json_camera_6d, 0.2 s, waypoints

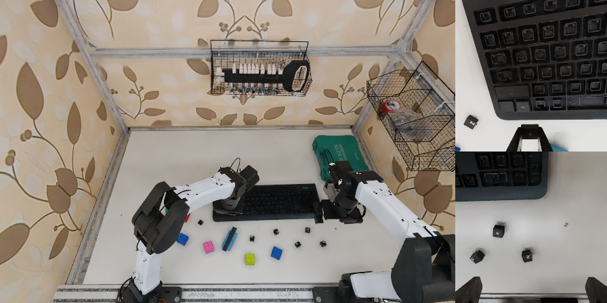R 350 234 835, 1 64 77, 100 0 -1, 94. L -5 216 915, -11 50 86, 99 15 4, 14. Camera 905, -1 -63 -78
{"right": {"position": [0.350, 0.234, 0.835], "rotation": [0.003, -0.770, 0.638, 1.000, -0.002, -0.008], "gripper": 0.094}, "left": {"position": [-0.005, 0.216, 0.915], "rotation": [0.105, -0.853, 0.511, 0.988, 0.148, 0.043], "gripper": 0.014}}

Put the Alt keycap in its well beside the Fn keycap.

{"right": {"position": [0.349, 0.235, 0.835], "rotation": [0.007, -0.772, 0.635, 1.000, -0.004, -0.016], "gripper": 0.094}, "left": {"position": [-0.001, 0.223, 0.929], "rotation": [0.023, -0.881, 0.472, 0.989, 0.088, 0.117], "gripper": 0.000}}
